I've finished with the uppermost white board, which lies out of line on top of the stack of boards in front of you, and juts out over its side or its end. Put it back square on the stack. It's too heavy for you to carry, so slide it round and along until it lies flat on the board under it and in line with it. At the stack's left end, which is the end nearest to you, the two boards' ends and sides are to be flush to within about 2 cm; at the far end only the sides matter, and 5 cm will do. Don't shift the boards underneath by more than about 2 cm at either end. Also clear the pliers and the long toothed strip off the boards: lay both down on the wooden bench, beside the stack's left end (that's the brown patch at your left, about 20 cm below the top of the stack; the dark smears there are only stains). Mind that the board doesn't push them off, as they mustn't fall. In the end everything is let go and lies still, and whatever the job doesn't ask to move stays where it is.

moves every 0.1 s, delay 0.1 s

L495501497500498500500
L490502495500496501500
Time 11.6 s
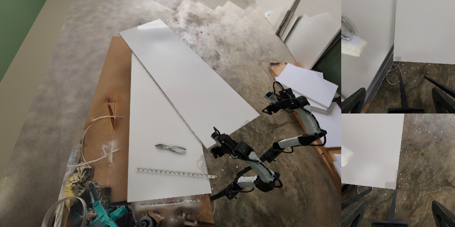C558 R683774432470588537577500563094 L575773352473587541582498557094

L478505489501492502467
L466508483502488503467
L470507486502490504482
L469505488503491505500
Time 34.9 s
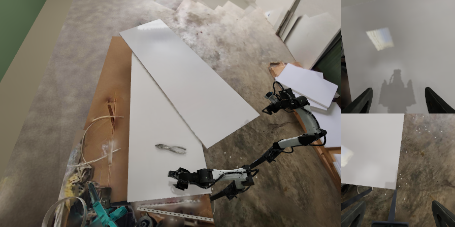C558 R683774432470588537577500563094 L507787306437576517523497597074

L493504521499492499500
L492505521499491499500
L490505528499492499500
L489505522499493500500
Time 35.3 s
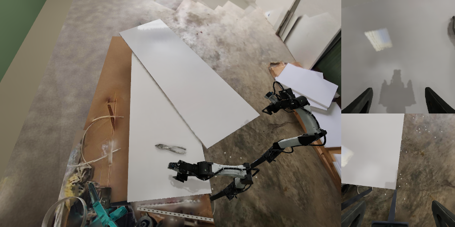C558 R683774432470588537577500563094 L507787315437576518523497597074

L486505522499492500500
L482505522499491500500
L480506529499491500500
L482508523499493499500
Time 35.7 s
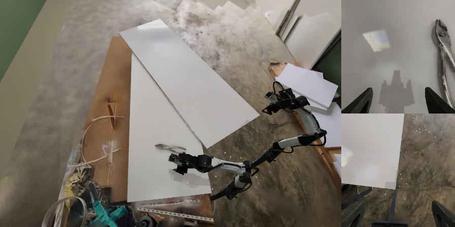C558 R683774432470588537577500563094 L507786328436575519524496597074

L483510523499492499500
L482510523498492499500
L482510531498492499500
L485511525498493499500
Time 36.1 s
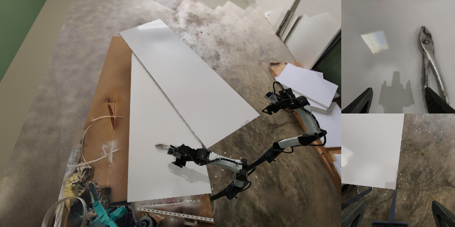C558 R683774432470588537577500563094 L505785340436574520525495597074

L487514521498492498500
L487514514497491497500
L485512515497491498500
L488515515497492497500
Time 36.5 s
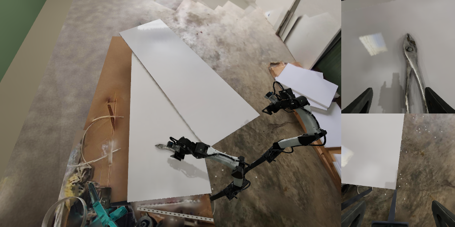C558 R683774432470588537577500563094 L503785350434572522526495597074

L492519511496493495500
L492520504496493495500
L492519501495492495500
L492519500495492495500
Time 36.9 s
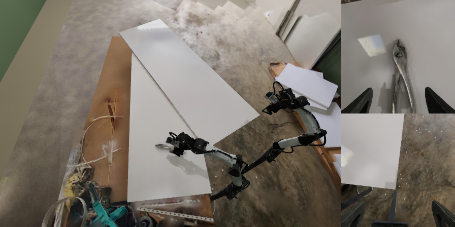C558 R683774432470588537577500563094 L502784356434571522526494596074

L492518502495493496500
L493520502495493495500
L493521501495493495500
L493520500496493495500
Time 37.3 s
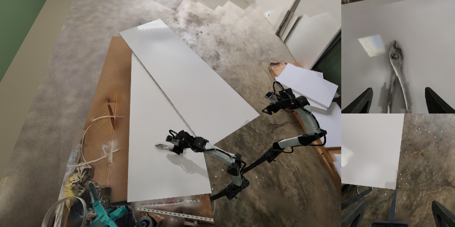C558 R683774432470588537577500563094 L502784359433571522525494597074

L494521497495493495500
L494520494495493495500
L493519493495494496500
L493520493495494496500
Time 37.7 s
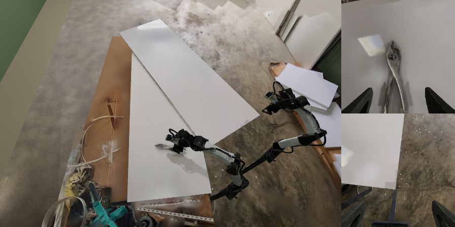C558 R683774432470588537577500563094 L502784360434572522525494597074

L493520493495494496500
L493520493495494496500
L493520493495494496500
L493520493495494496500
L493520493495494496500
L494518494496494496500
L497512495497496497500
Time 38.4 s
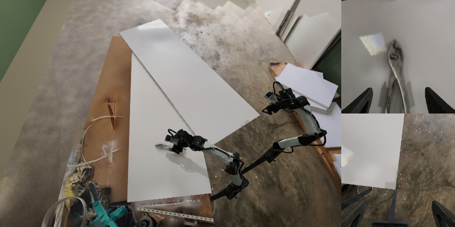C558 R683774432470588537577500563094 L501786360434573519523495597074

L499503497499497499500
L500497498
L500497499
L500497499
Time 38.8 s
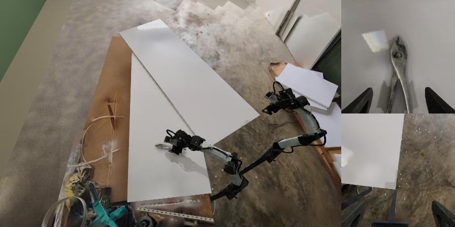C558 R683774432470588537577500563094 L500790359436575515520497598074

L500497499
L500497499
L500497499
L500497499
L500497499
L500497500
L500498500
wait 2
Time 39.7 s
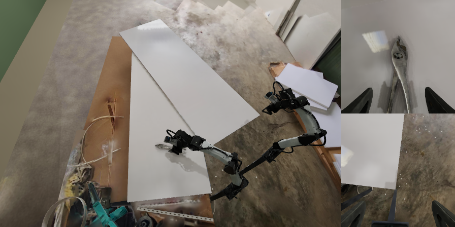C558 R683774432470588537577500563094 L500789359435575515519497598074

hold
L501503500
L501506500499500499500
L501506500
L501509500499500498500
L501512500
L501514500499500497500
L501517500498500496500
L501519500498500496500
L501521500498500496500
L501523500498500495500
L501525500498500495500
L501525500498500495500
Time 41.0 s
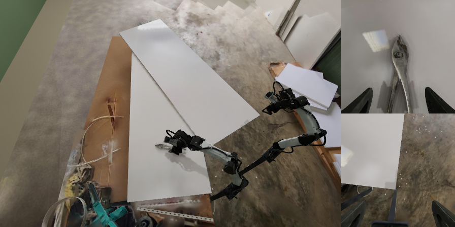C558 R683774432470588537577500563094 L500790359436575514519498598074

L501526500497500495500
L500525501497500495500
L500525501498500495500
L500525501498500495500
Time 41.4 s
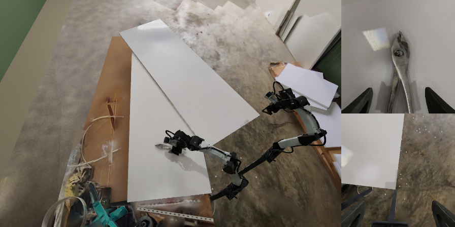C558 R683774432470588537577500563094 L500793358437577513519498598074

L501524501498501496500
L501523500498501496500
L501524501498501495500
L499522502498501496500
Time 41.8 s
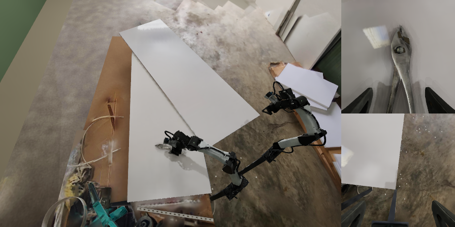C558 R683774432470588537577500563094 L500796358439578512518499598074

L499522502498501496500
L499522502498501496500
L499520501498501497500
L499519501498501497500
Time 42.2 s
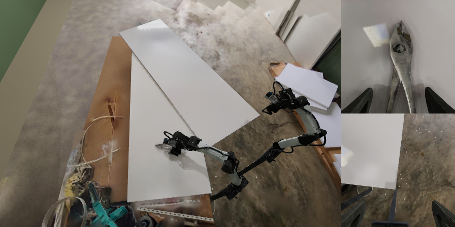C558 R683774432470588537577500563094 L500799359441580511518500598074

L499520501498501497500
L499523501498501496500
L499523501498501496500
L499526501498501496500
L499529502497501495500
L499531502497501495500
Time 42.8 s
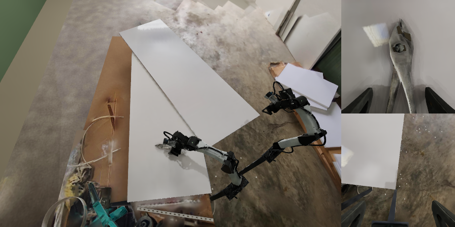C558 R683774432470588537577500563094 L499800359441580511518500598074

L500500500500500500500
L500500500
hold
hold
L500502500500500500460
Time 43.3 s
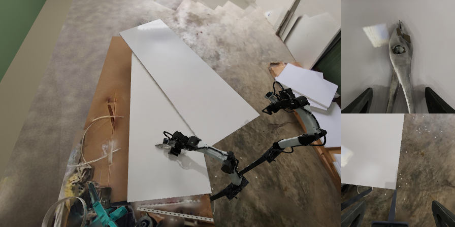C558 R683774432470588537577500563094 L499800359441580511518499598074

L500502500500500499460
L500502500500500500460
L500502500500500500464
L500503499500500499471
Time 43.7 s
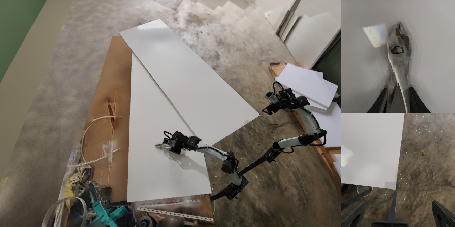C558 R683774432470588537577500563094 L499800359441580512518499598030

L500503499500500499471
L500503499500500499471
L500503499
L500503499
L500503499
L500503499
L500503500
L501503500
L501503500
L501503500
L501503500
L501503500
L501503500
L501503500
L501503500
L501503500
L501503500
L501503500
L501503501
L501503501
L501503501
L501502500
L501503500
L500502500
L501502500
L501502500
L501502501
L502496497
L503489494
L505476487
L507464482
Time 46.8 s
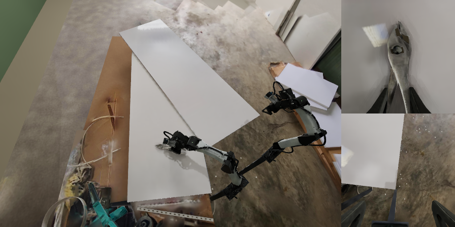C558 R683774432470588537577500563094 L500799359442580511518500598030

L504460481
L504459471501500504490
L506464464501500505490
L509466463500500505490
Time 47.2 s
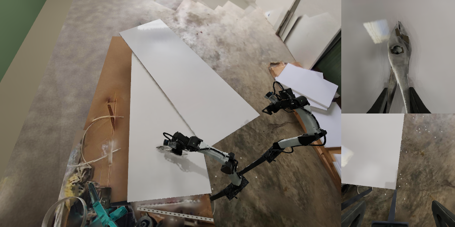C558 R683774432470588537577500563094 L501795353445583510517499599030

L513462459501500507490
L515457458502501510490
L516458456503501511490
L508459467504501513490
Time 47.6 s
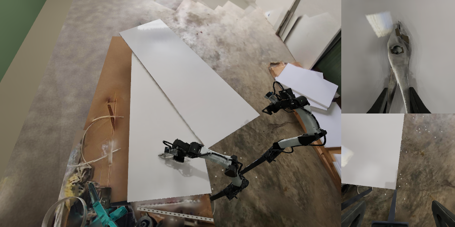C558 R683774432470588537577500563094 L505796342450586506514501599030

R499501501499500501500 L502460468504501514490
R498502502498501502500 L501463468504502515490
R497503503498501503500 L504466463503502514490
R496503503498501503500 L502464469503502515490
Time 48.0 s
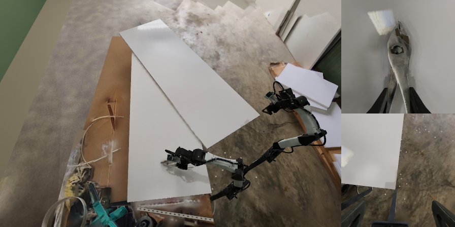C558 R684774432470588537578501563094 L511796328452587505510500599030

R493505505496502506466 L501461470503502516490
R490508508494503509466 L502462470503503516490
R487510511492504511482 L504465464502502515490
R487509510493503510500 L502465470501502515490
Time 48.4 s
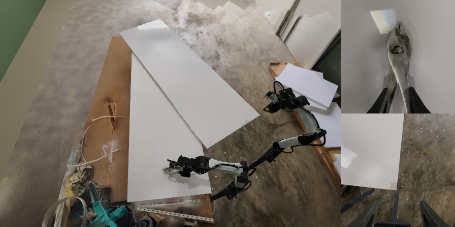C558 R683775433467588535579505561061 L514795316451587504507499600030

R486508512493503511500 L502465469501502515490
R485508512492503513500 L502466469501503515490
R484509514491504515500 L505468463501503515490
R485509512492503513500 L503467469500503515490
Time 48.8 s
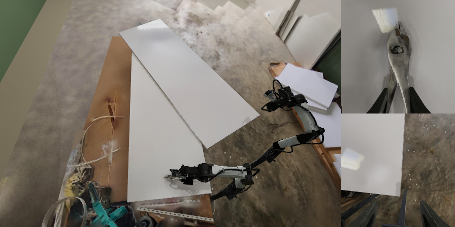C558 R681777436461587530580516558061 L517795304451587503504498600030

R485508512492503514500 L503467471500504515490
R485507512491504515500 L503467471500504515490
R485507514490504516500 L505470464499503514490
R487507511492503514500 L503470470498503514490
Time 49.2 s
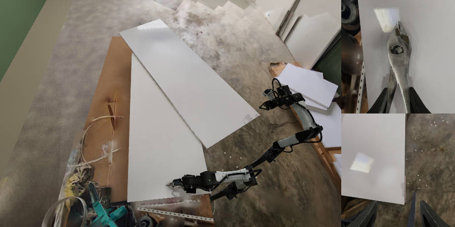C558 R678779439453584525580529552061 L521794292450587503501497600030

R487506511492503514500 L504470471498504514490
R488505511491503515500 L505470471498505514490
R487506514490504516500 L508471464498504514490
R489506512491503514500 L506470471497504514490
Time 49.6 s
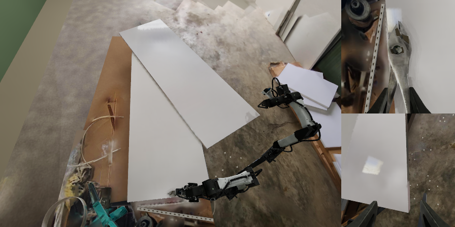C558 R676781442444580521578542546061 L523794281449586503499496600030

R489505511491503514500 L506471473497504513490
R490504511491503516500 L506472473497505513490
R490505513490504517500 L508472466497504512490
R491505510491503514500 L507473471497504512490
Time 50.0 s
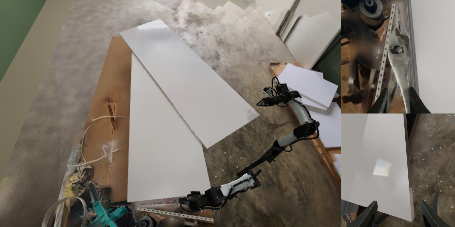C558 R675782445438576519575552540061 L526794271448585502497496600030

R491504511491502515500 L505476472497505511490
R492502511491503517500 L504479473497506510490
R493504513490503518500 L504482467497505510490
R494504514488504519500 L500495466497504509490
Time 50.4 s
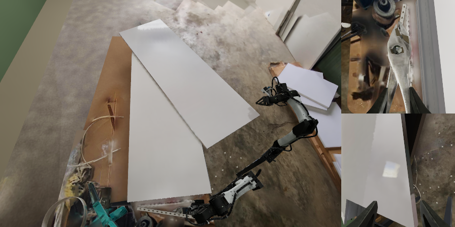C558 R674784449429568516569565531061 L531794258446584500494496600030

R494503515488503520500 L495506471497505509490
R495502514489503520500 L491512477497506509490
R497501512489503520500 L487520480496507510490
R498500511490503520500 L485524480496506510490
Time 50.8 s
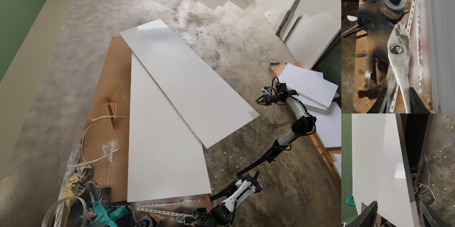C558 R674785453421560514562576522061 L534799250447585500492495600030

R499498511490503520500 L483526479495506511490
R498499509491501517500 L483514482495506512490
R499499509491501517500 L483513481494505512490
R500499509491501517500 L482513480494505512490
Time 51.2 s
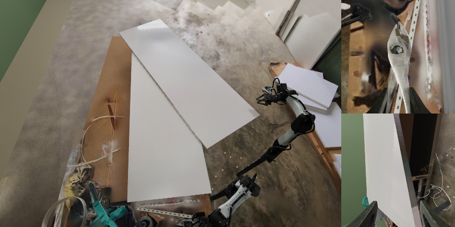C558 R676785456414549514551585513061 L534813245449586502493493599030

R503499510491502519500 L482520478494505512490
R502499507492501516500 L484516482495505511490
R501503506492500515500 L485517481495505511490
R500506505493500515500 L484516480494505511490
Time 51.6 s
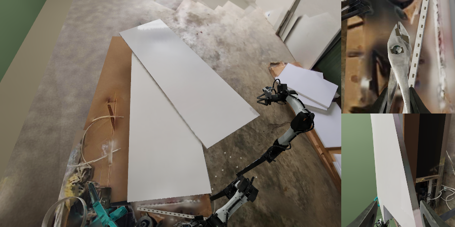C558 R677785459409539514540591505061 L533823241448585502493493600030

R500510505492500515500 L482521477494505512490
R500509505493500513500 L485516481495504511490
R497514504495498511500 L485518482495504511490
R493521502496497510500 L485517482495505511490
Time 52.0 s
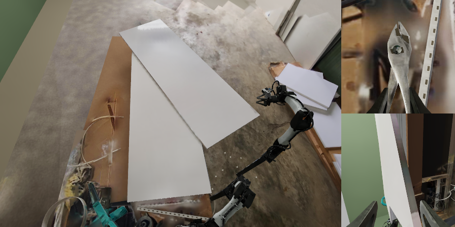C558 R678788461406531513531595499061 L532836236448585502493494600030

R492524500496497509500 L483516481494505511490
R486526498497495507500 L486516484495505510490
R481522497498493506500 L487513488495504510490
R479515496499492506500 L488507491495504511490
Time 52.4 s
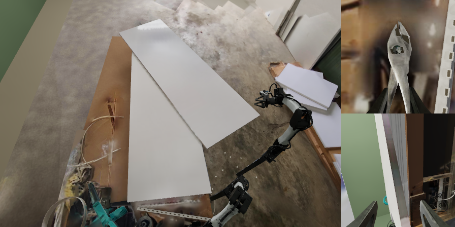C558 R677796461405528511528596497061 L531846233447585502493494600030

R480510495499493505500 L488503493495504511490
R487505496499495505500 L491503494496504509490
R492502496499497505500 L493504496497504507490
R494501497498497505500 L495504497497504506490
